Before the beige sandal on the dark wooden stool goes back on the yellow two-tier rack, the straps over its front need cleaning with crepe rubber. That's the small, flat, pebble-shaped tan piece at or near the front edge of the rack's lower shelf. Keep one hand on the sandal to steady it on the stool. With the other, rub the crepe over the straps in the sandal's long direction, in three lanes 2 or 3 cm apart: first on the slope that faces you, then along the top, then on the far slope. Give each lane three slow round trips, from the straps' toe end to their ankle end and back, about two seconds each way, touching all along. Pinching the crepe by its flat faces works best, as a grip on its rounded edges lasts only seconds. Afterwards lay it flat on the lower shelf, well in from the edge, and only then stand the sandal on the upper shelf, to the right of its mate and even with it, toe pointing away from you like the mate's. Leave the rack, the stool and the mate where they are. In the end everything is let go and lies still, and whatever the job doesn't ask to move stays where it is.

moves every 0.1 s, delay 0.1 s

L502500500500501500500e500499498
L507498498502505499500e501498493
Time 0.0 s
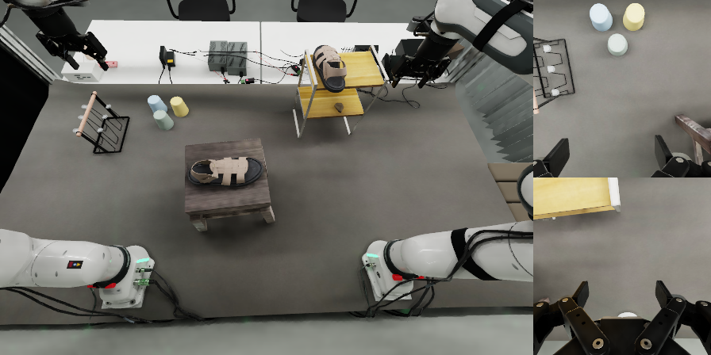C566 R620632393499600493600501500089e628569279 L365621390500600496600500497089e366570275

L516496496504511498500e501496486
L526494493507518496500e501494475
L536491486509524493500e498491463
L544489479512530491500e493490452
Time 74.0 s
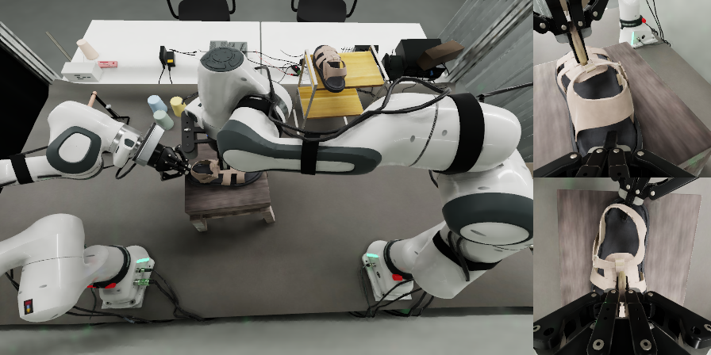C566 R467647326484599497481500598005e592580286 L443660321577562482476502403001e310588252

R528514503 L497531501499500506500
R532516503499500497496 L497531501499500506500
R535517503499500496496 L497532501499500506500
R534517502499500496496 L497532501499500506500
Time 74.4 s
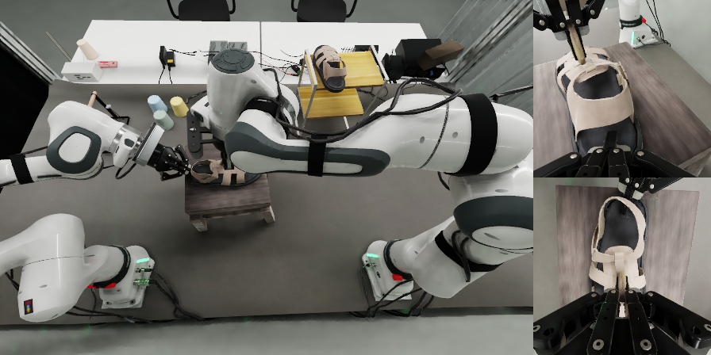C566 R470648326482598498481499598005e595578284 L443660321577562482476502403001e310588252

R528514500 L497531501499500506500
R523511499 L497532501499500506500
R519510498 L497531501499500506500
R518509499 L497531501499500506500
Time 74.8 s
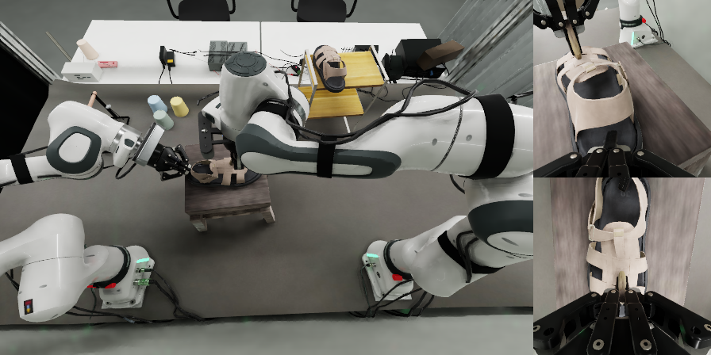C566 R477650328484599499481498598005e599576282 L443660321577562482476502403001e310588252

R517509499 L497531501499500506500
R518509500 L497532501499500506500
R518509500 L497532501499500506500
R519509500 L497532501499500506500
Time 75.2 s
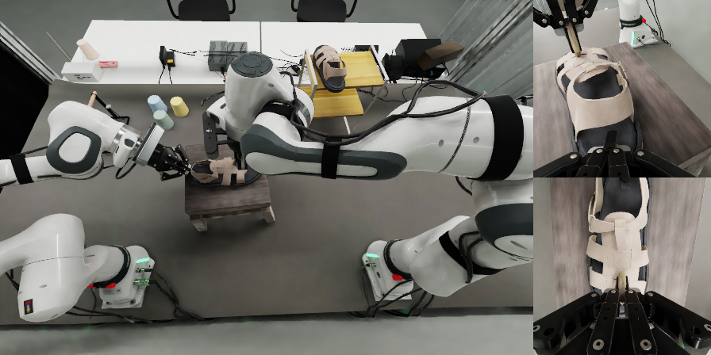C566 R479650328484599498481498598005e601575281 L443660321577562482476502403001e310588252

R516508500 L497531501499500506500
R514508499 L497532501499500506500
R511508499 L497532501499500506500
R509507498 L497532501499500506500
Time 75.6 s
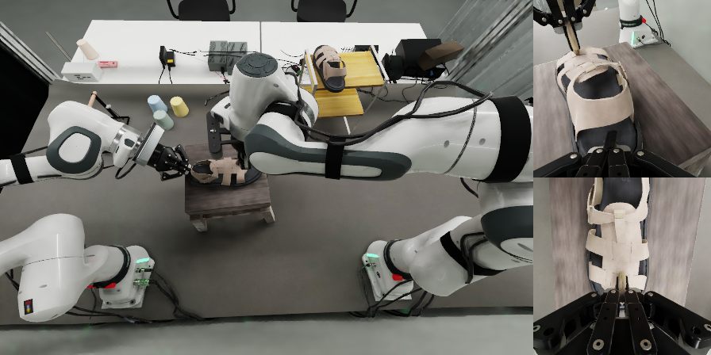C566 R481650328484599499481498598005e602574280 L443660321577562482476502403001e310588252

R509507498 L497531501499500506500
R509507498 L497532501499500506500
R509507498 L497532501499500506500
R509507498 L497532501499500506500
R502506496 L497532501499500506500
R495506494 L497532501499500506500
R489504493 L497531501499500506500
R483502492 L497532501499500506500
R479501492 L497532501499500506500
R474501493 L497532501499500506500
R471500494 L497531501499500506500
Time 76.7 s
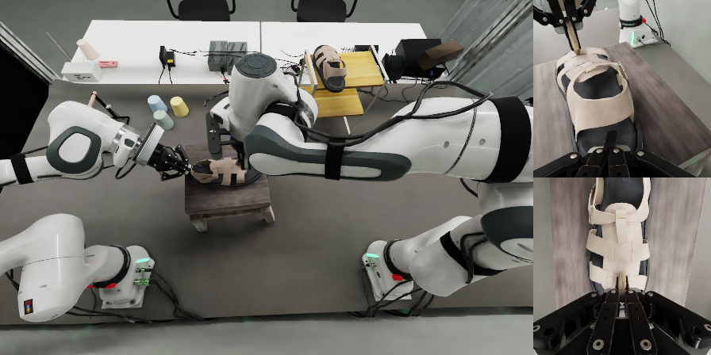C566 R481650328484599499480498598005e601574280 L443660321577562482476502403001e310588252

R468501495 L497531501499500506500
R467500497 L497532501499500506500
R466499499 L497532501499500506500
R466498500 L497532501499500506500
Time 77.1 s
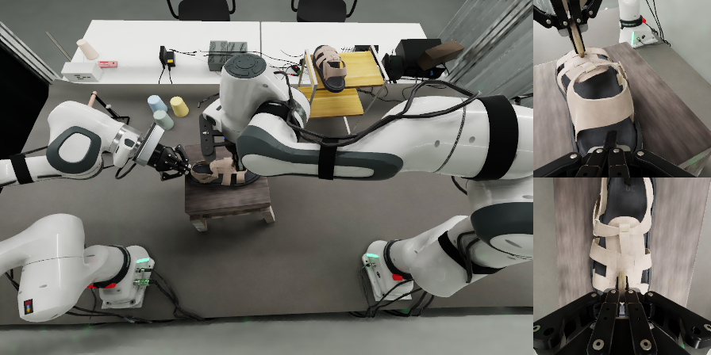C566 R477650326486599498480499598005e599576282 L443660321577562482476502403001e310588252

R465497502 L497531501499500506500
R464496503 L497531501499500506500
R463496503 L497531501499500506500
R463496503499501502496 L497531501499500506500
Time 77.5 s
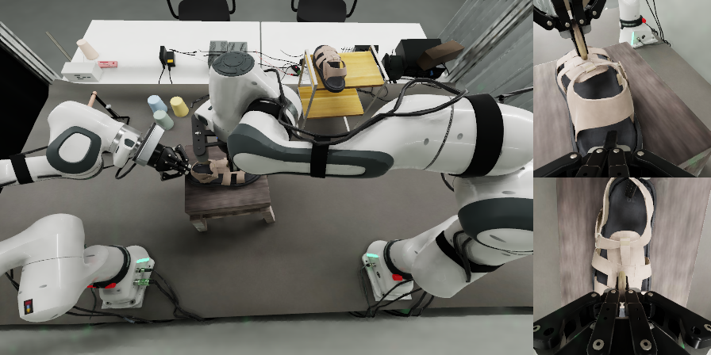C566 R473649325487599498479500598005e595578284 L443660321577562482476502403001e310588252

R464496503 L497531501499500506500
R464497502 L497531501499500506500
R464497501499502502496 L497531501499500506500
R466498501499502502496 L497531501499500506500
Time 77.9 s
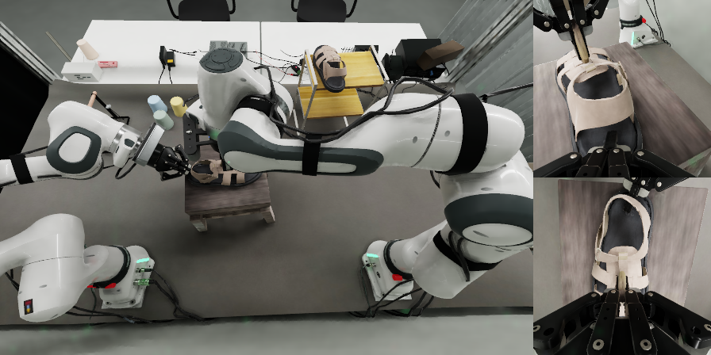C566 R469647325487599497479500598005e592580286 L443660321577562482476502403001e310588252

R467499502499502502496 L497532501499500506500
R480501504 L497531501499500506500
R491502506499502502496 L497531501499500506500
R498504507500502503496 L497531501499500506500
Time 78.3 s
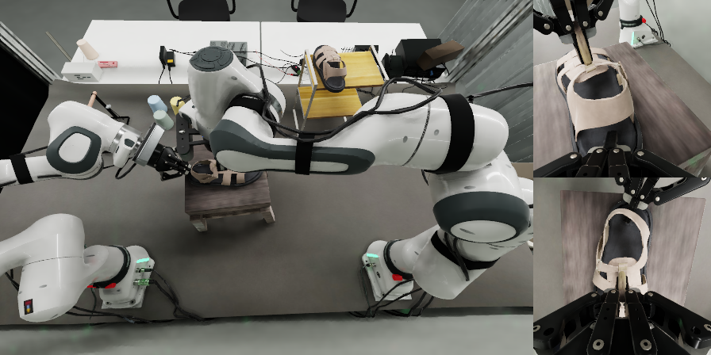C566 R466647324487599497479500598005e589582287 L443660321577562482476502403001e310588252

R504506508500502503496 L497532501499500506500
R509507508500502502496 L497531501499500506500
R513508508 L497531501499500506500
R517510507 L497531501499500506500
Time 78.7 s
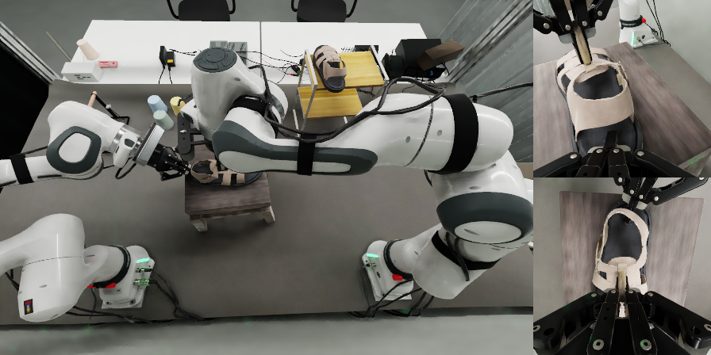C566 R466647325485599497480500598005e590581286 L443660321577562482476502403001e310588252

R520510506 L497531501499500506500
R521511504 L497531501499500506500
R525512503 L497531501499500506500
R529514503 L497531501499500506500
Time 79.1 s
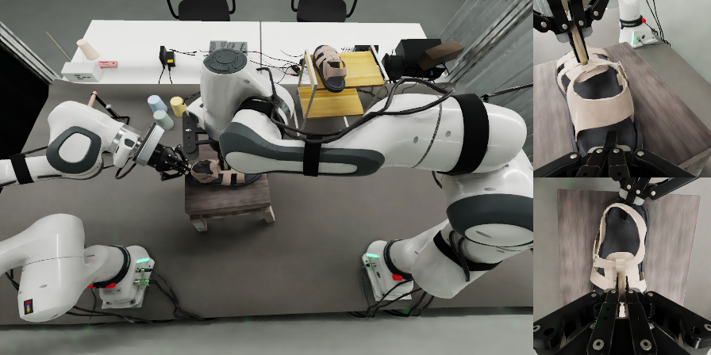C566 R468647325482598498481499598005e593579285 L443660321577562482476502403001e310588252

R532515502499500497496 L497531501499500506500
R535516502498500496496 L497532501499500506500
R530515501498500497496 L497532501499500506500
R526512500 L497531501499500506500
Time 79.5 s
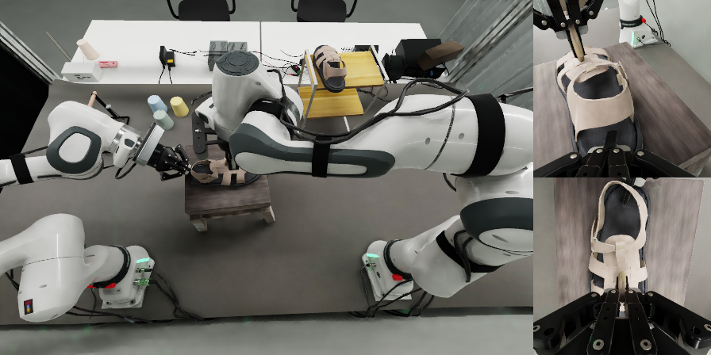C566 R474649327484599498481499598005e597577283 L443660321577562482476502403001e310588252

R522510500 L497531501499500506500
R522509500 L497531501499500506500
R522509500 L497531501499500506500
R522508501 L497532501499500506500
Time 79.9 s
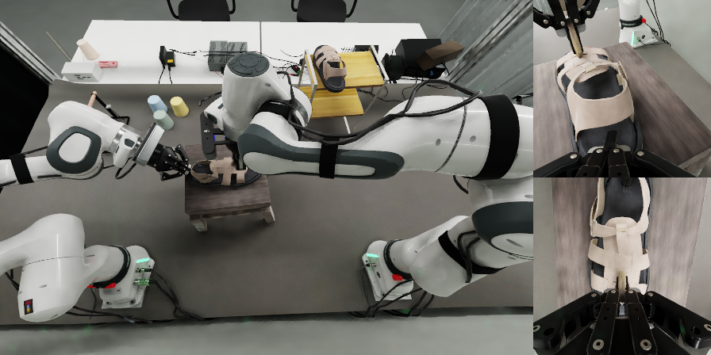C566 R478650327484599498481499598005e600575281 L443660321577562482476502403001e310588252

R521508501 L497531501499500506500
R509510507 L497531501499500506500
R496512513 L497531501499500506500
R487509513 L497531501499500506500
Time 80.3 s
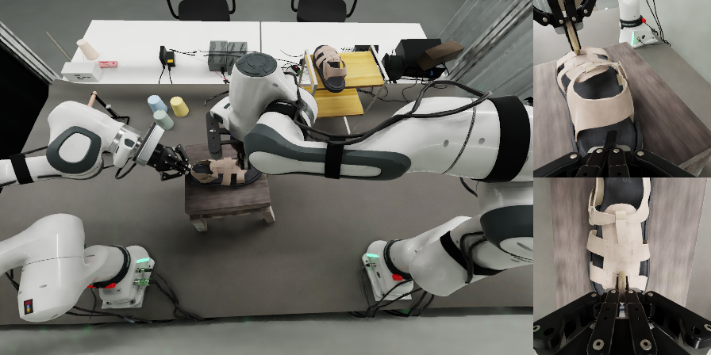C566 R481650328484599498481499598005e602574280 L443660321577562482476502403001e310588252

R481507515 L497531501499500506500
R477506514 L497531501499500506500
R473505513 L497531501499500506500
R470504510 L497532501499500506500
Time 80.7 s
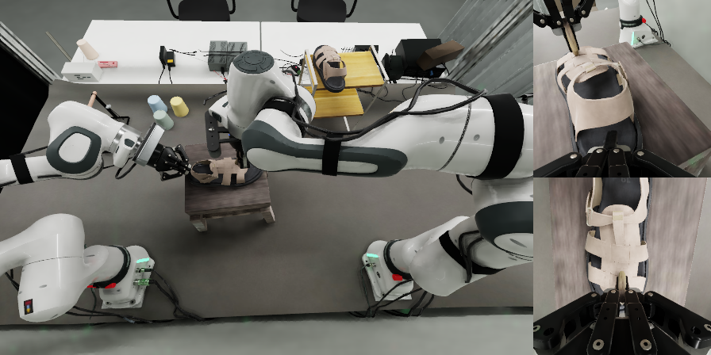C566 R480650329485599497480500598005e600575281 L443660321577562483476502403001e310588252

R468504508 L497531501499500506500
R467502505 L497531501499500506500
R467501503 L497531501499500506500
R466499501 L497531501499500506500
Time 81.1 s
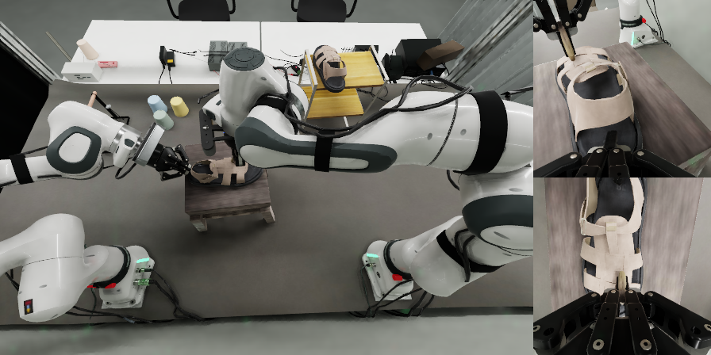C566 R477650330486599498479499598005e597577284 L443660321577562483476502403001e310588252

R466498500 L497531501499500506500
R466498500 L497531501499500506500
R466498500 L497531501499500506500
R467498500 L497531501499500506500
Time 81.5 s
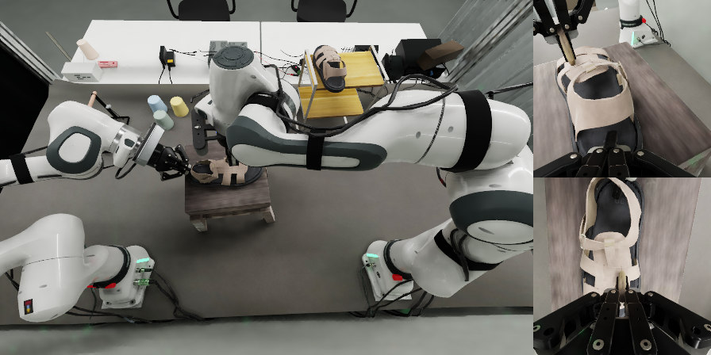C566 R472649330486599498479499598005e594579286 L443660321577562483476502403001e310588252

R468499500 L497531501499500506500
R471500500 L497532501499500506500
R471501500 L497531501499500506500
R472501500 L497531501499500506500
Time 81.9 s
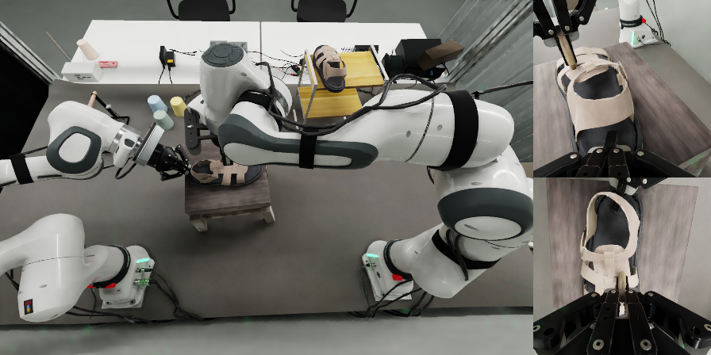C566 R469648329486599497479500598005e591582288 L443660321577562483476502403001e310588252

R471501499 L497531501499500506500
R471501499 L497531501499500506500
R472502499 L497531501499500506500
R476502500 L497531501499500506500
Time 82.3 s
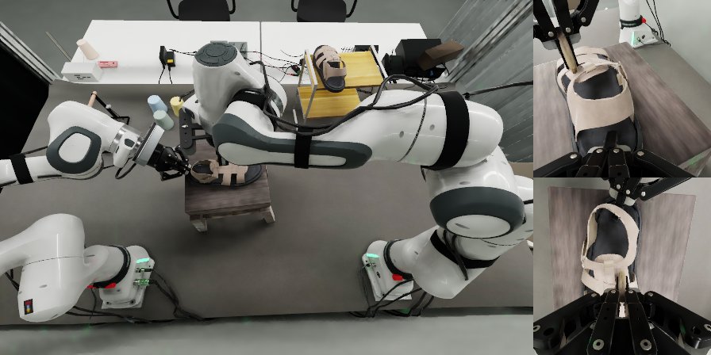C566 R466648329486599497479500598005e589583289 L443660321577562483476502403001e310588252

R479503500 L497531501499500506500
R481503501 L497531501499500506500
R482504501 L497531501499500506500
R483504501 L497531501499500506500
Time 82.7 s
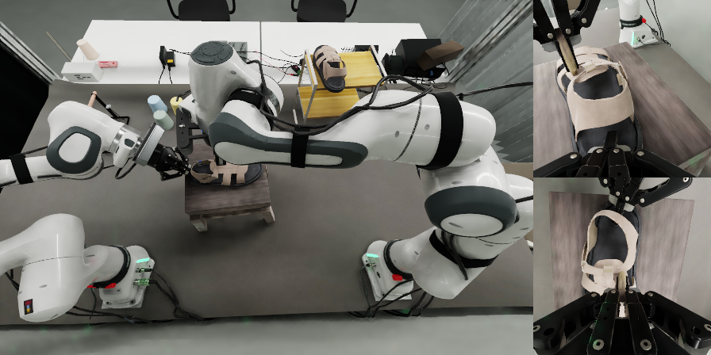C566 R464647329486599497479500598005e587584289 L443660321577562483476502403001e310588252

R483504501 L497531501499500506500
R483504501 L497531501499500506500
R483504501 L497531501499500506500
R490505503 L497531501499500506500
R497506505 L497531501499500506500
R503507506 L497531501499500506500
R509508507 L497531501499500506500
R513509507 L497531501499500506500
R517509505 L497531501499500506500
R520509502 L497531501499500506500
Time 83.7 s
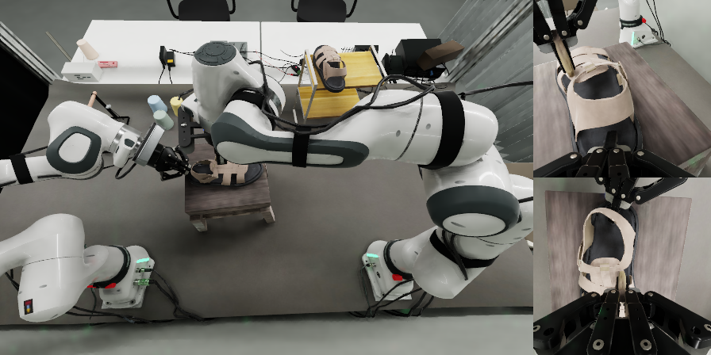C566 R465648330485599498480499598005e588583289 L443660321577562483476502403001e310588252

R522508500 L497531501499500506500
R523508498 L497531501499500506500
R526510498 L497531501499500506500
R528512498 L497531501499500506500
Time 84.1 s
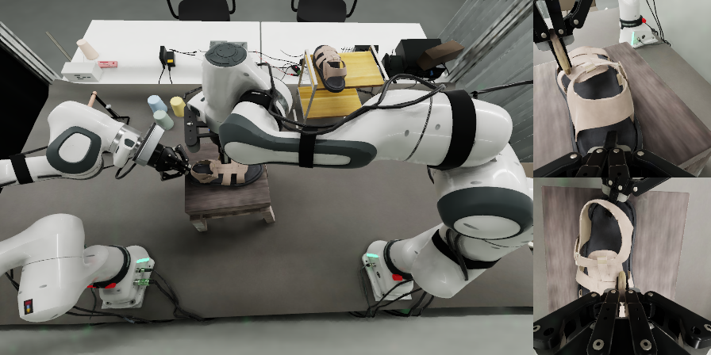C566 R468648331483599498481498598005e592581288 L443660321577562483476502403001e310588252

R527512497 L497531501499500506500
R525512496 L497531501499500506500
R522511495 L497531501499500506500
R522510495 L497531501499500506500
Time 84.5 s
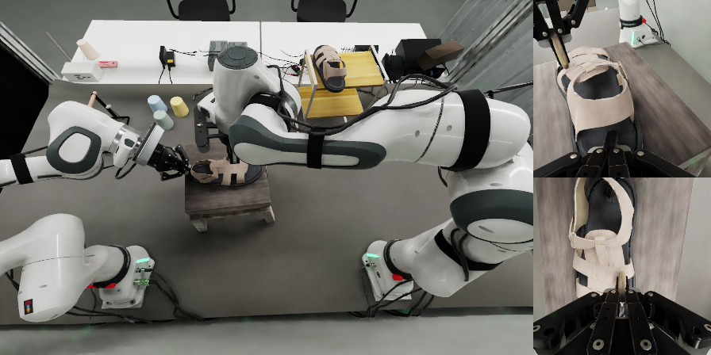C566 R473650332484599499481498598005e595579286 L443660321577562483476502403001e310588252

R522509494 L497531501499500506500
R522508495 L497531501499500506500
R522508495 L497531501499500506500
R520507495 L497531501499500506500
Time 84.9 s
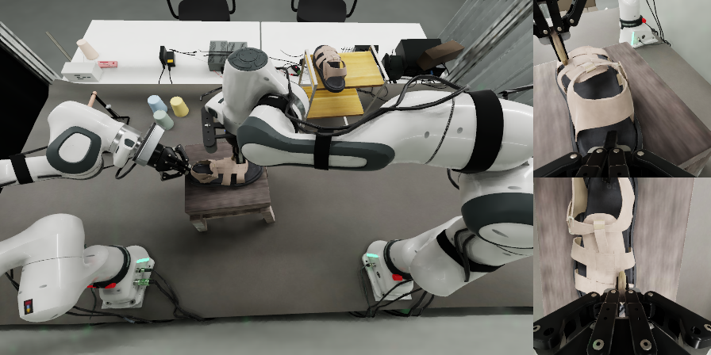C566 R477651333484599499481498598005e598577284 L443660321577562483476502403001e310588252

R519507495 L497531501499500506500
R508506493 L497531501499500506500
R498505492 L497531501499500506500
R490503490 L497531501499500506500
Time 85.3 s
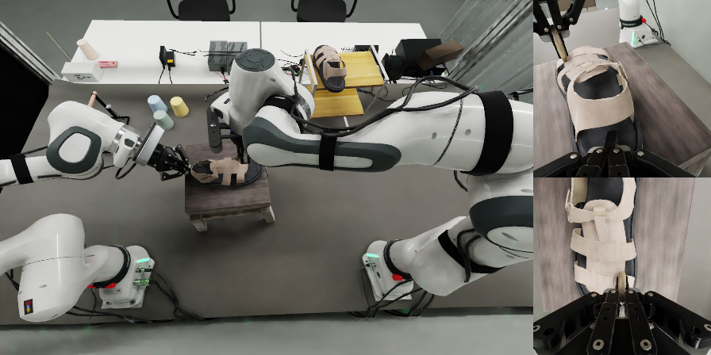C566 R480652333484599499481498598005e600576283 L443660321577562483476502403001e310588252

R484501490 L497531501499500506500
R480500490 L497531501499500506500
R475499490 L497531501499500506500
R472499490 L497531501499500506500
R469499492 L497531501499500506500
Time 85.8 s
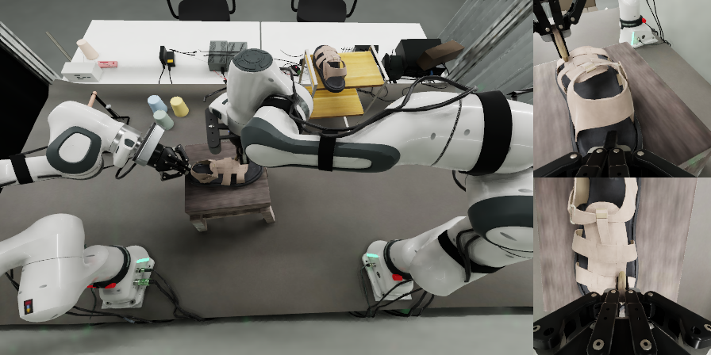C566 R479652333485599499480498598005e599576283 L443660321577562483476502403001e310588252

R467498493 L497532501499500506500
R466497495 L497532501499500506500
R465497496 L497531501499500506500
R465496497 L497531501499500506500
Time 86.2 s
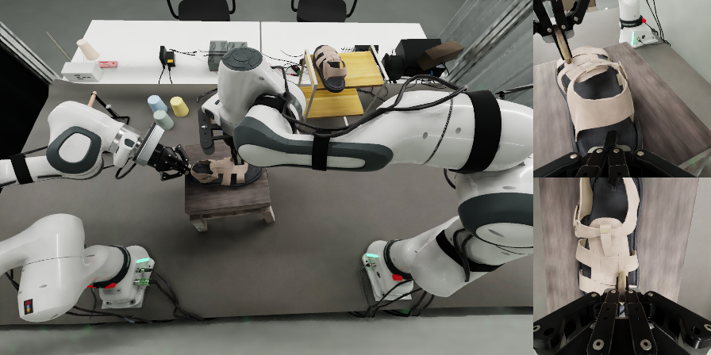C566 R476650331486599498480499598005e596578285 L443660321577562483476502403001e310588252

R465496498 L497531501499500506500
R466496499 L497531501499500506500
R466497499 L497531501499500506500
R467498500 L497531501499500506500
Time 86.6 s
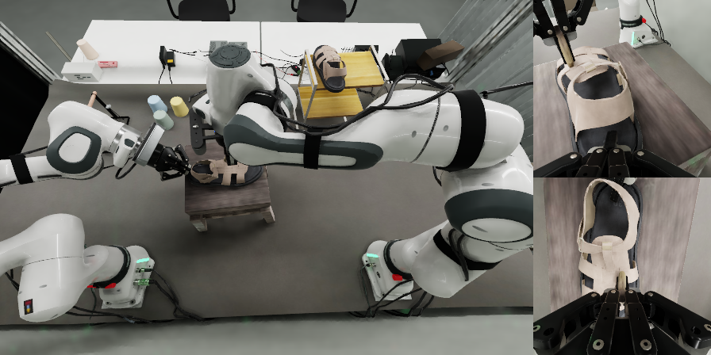C566 R471649330486599498479500598005e593580287 L443660321577562483476502403001e310588252

R467499500 L497531501499500506500
R467499499 L497531501499500506500
R468500499 L497531501499500506500
R469500499 L497531501499500506500
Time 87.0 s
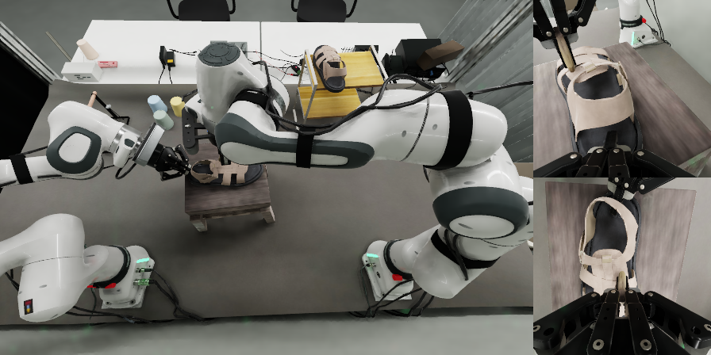C566 R467648330486599497479500598005e589583289 L443660321577562483476502403001e310588252

R482503502 L497531501499500506500
R493504503 L497531501499500506500
R501506504 L497531501499500506500
R507507505 L497531501499500506500
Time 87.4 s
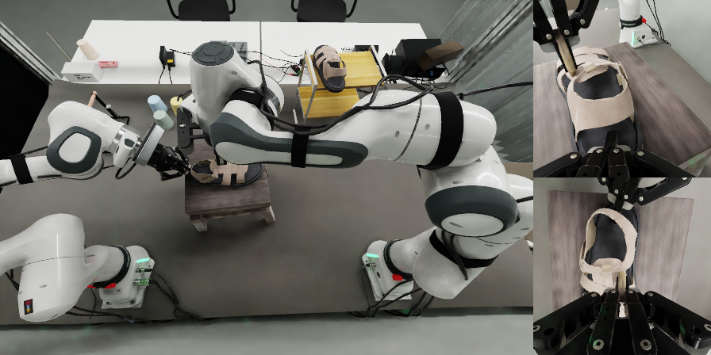C566 R465648329486599497479500598005e588584289 L443660321577562483476502403001e310588252

R511508505 L497531501499500506500
R516508504 L497531501499500506500
R519508502 L497531501499500506500
R521508500 L497531501499500506500
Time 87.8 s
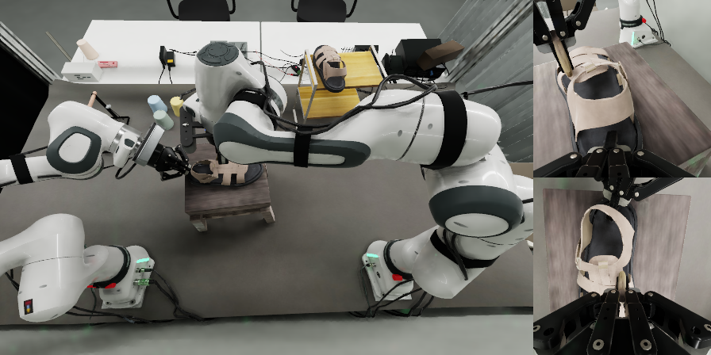C566 R466648331485599498480499598005e589583289 L443660321577562483476502403001e310588252

R522508498 L497531501499500506500
R526510498 L497531501499500506500
R528512497 L497531501499500506500
R528513497 L497531501499500506500
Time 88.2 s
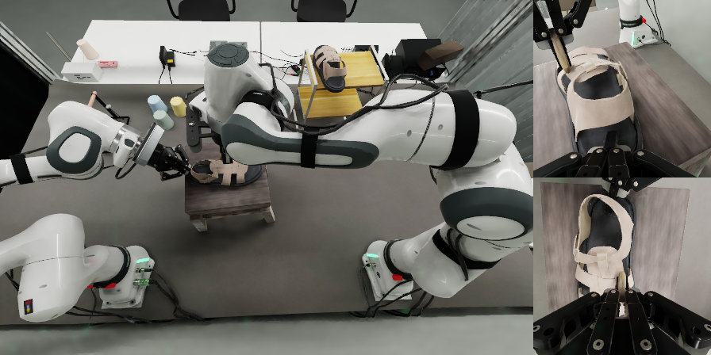C566 R469649331483599498481498598005e592581287 L443660321577562483476502403001e310588252

R525512496 L497531501499500506500
R522511495 L497531501499500506500
R521509494 L497531501499500506500
R521508494 L497531501499500506500
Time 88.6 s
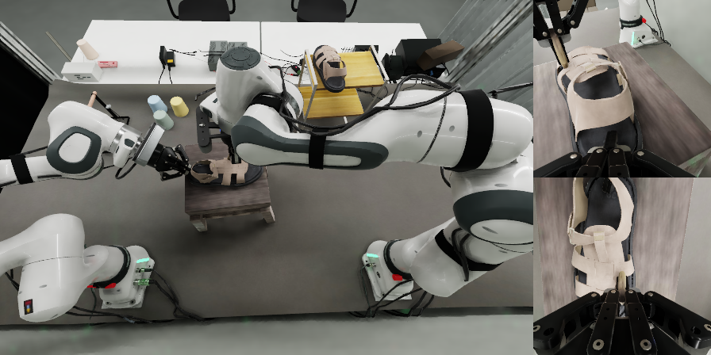C566 R474651333484599499481498598005e596578286 L443660321577562483476502403001e310588252

R518507493 L497531501499500506500
R516507494 L497531501499500506500
R515506494 L497531501499500506500
R515506494 L497531501499500506500
